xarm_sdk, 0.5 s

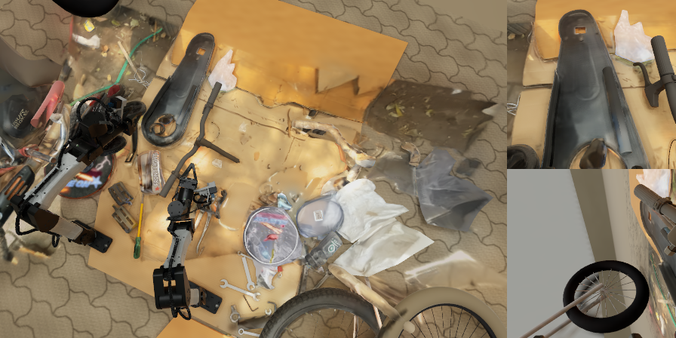R 466 -42 221, 96 29 2, -4 21 -98, 48. L 554 255 271, 89 -4 -45, -4 -100 0, 43. Camera 374 -357 1244, 18 9 -98, 45 -90 0
right.set_servo_cartesian([465.6, -41.6, 221.2, -88.6, 12.4, -73.1])
right.set_gripper_position(430)
left.set_servo_cartesian([554.4, 255.2, 270.8, -179.9, -63.3, -2.3])
left.set_gripper_position(391)

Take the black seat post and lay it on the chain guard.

right.set_servo_cartesian([465.6, -41.6, 221.2, -88.6, 12.5, -73.1])
right.set_gripper_position(434)
left.set_servo_cartesian([555.4, 255.4, 268.1, -179.9, -62.9, -2.3])
left.set_gripper_position(399)
